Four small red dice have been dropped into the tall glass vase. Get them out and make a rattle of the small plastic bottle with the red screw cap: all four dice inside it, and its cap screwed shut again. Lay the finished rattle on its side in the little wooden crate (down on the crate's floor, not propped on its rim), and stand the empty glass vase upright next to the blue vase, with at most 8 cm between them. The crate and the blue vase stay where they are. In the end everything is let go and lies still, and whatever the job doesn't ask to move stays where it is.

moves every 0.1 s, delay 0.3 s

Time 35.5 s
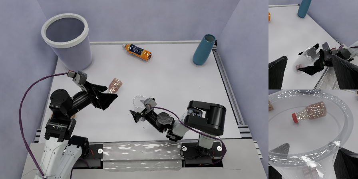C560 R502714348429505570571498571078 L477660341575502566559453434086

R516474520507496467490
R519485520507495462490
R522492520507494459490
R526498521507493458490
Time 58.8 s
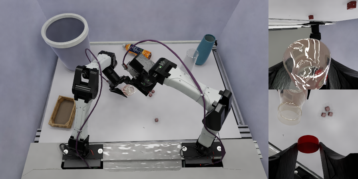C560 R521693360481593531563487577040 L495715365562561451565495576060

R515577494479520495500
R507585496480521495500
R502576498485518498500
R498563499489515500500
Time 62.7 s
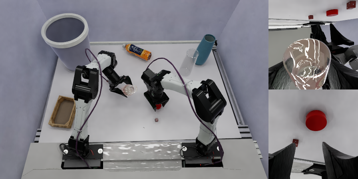C560 R536731349500600500588500548052 L495715366562561451565494575060

R493492487514514505500
R493492486515515505500
R492495487516516505500
R492498487516516504500
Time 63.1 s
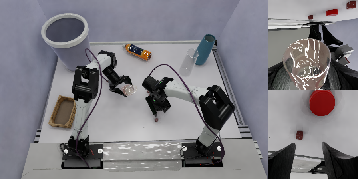C560 R536731341498600506592499539052 L495715366562561451565494575060

R493507496514514504500
R494512505511511503500
R494513512509508502500
R493511514508505502500
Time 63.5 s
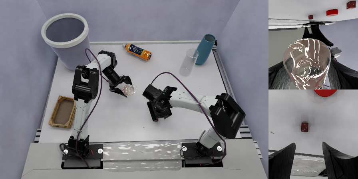C560 R536731333497599516596499528052 L495715366562561451565494575060

R494511514507503501500
R497513512506502500500
R498512511505501499500
R498511510505501499500
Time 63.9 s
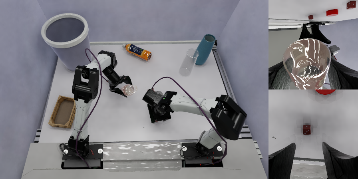C560 R534734334495598520598501522052 L495715366562561451565494575060

R498510511505500499500
R499510510504500499500
R500510510504500499500
R500507510504500499500
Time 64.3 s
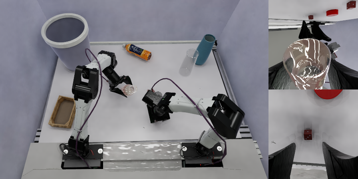C560 R534737334495598521598501521052 L495715366562561451565494575060

R500505509504500499500
R500503508504500498500
R501503508504500498500
R501503507504500498500
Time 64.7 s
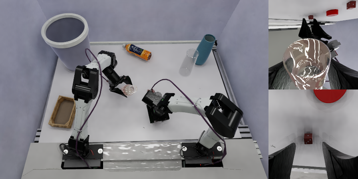C560 R533739335494598521598501521052 L495715366562561451565494575060

R501503507504500498500
R501502506503500498500
R501502505
R501501503
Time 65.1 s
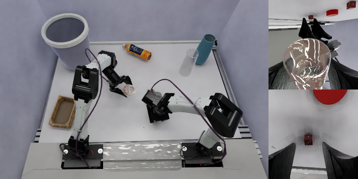C560 R533739336495597522598501521052 L495715366562561451565494575060

R500499502
hold
hold
hold
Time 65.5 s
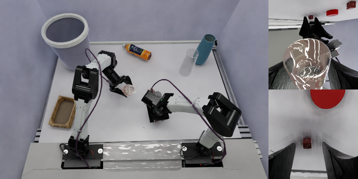C560 R534740337496597524598499520052 L495715366562561451565494575060

R499499500500499501460
R499499500500499501460
R499499500500499501468
R499499500500500501494
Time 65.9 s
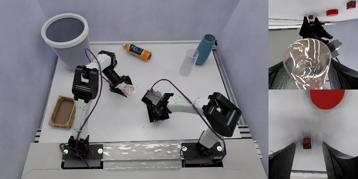C560 R534740337496597524598499520041 L495715366562561451565494575060

R499499500500500501494
R499499499500500501494
R499485497
R499470494
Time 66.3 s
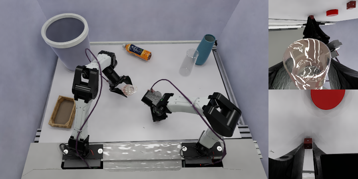C560 R534740337496597524598499521015 L495715366562561451565494575060

R491447500502497504490
R480426508505495507490
R471414517506493509490
R470412518506491509490
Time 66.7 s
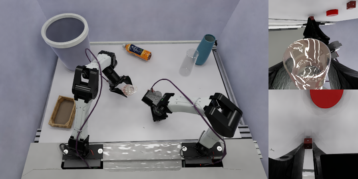C560 R534735337496597524598499521014 L495715366562561451565494575060

R474417514505490507504
R477422511504489506500
R478428509502489505490
R478435509501490504490
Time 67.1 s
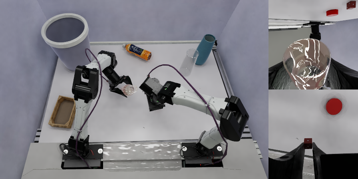C560 R522708345481592535596509527014 L495715366562561451565494575060

R476450511500491502490
R474462513499492501490
R471483516498494500504
R469500518497496499500
